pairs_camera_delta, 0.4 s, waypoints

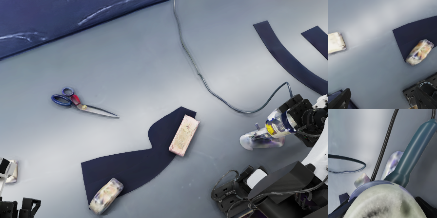R 384 38 691, -6 9 99, 58 82 -4, 91. L -347 223 533, 3 10 99, 100 7 -4, 94. Camera 801, 0 -39 -92

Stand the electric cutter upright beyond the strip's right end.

R: position x=+2 y=+2 z=+9 rotation rx=-0.8 ry=+1.4 rz=+0.7 grip=+1 | L: position x=+0 y=+0 z=+0 rotation rx=+0.0 ry=+0.1 rz=+0.0 grip=+1
